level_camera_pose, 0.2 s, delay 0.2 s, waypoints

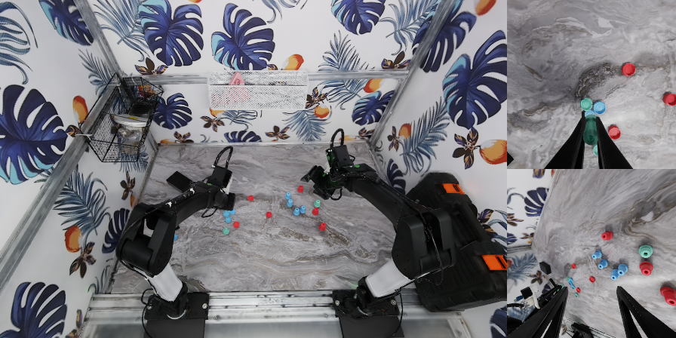R 201 725 509, -41 81 41, 69 57 -44, 68. L -125 808 483, 11 91 40, 98 -3 -21, 17. Camera 881, -1 77 63, 100 2 0
R550681377459581541569557456068 L469702371511591540598497479017

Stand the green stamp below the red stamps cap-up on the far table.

R535674376436574521551561439066 L467706375508590542599499483011
